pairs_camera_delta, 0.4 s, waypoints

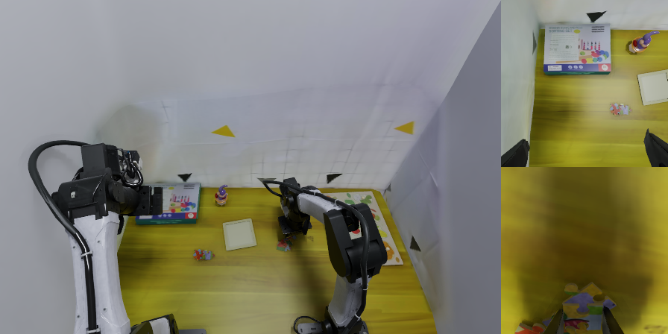R 146 239 947, -1 62 79, 97 -19 16, 29. L -275 89 662, -4 16 99, 100 -3 5, 92. Camera 903, 2 -62 -78

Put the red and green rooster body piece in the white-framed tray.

R: position x=-22 y=-31 z=-10 grip=-4 | L: position x=+0 y=+0 z=+0
